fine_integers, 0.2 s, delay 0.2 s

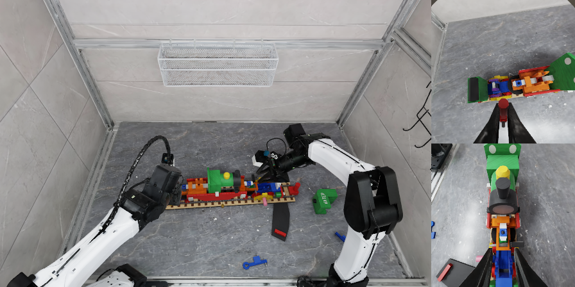R 348 -104 140, -4 71 -70, 100 7 1, 32. L 280 212 187, 69 1 -73, -8 -99 -9, 12. Camera -120 65 888, 64 -1 -77, 0 -100 1
34767,-10385,13976,-16871,-18099,-7112,3227,28040,21200,18720,-28667,1637,-11375,1210

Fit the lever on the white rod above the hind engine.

34755,-10384,13992,-16873,-18100,-7102,3250,31243,15201,22858,-26290,-321,-17063,0
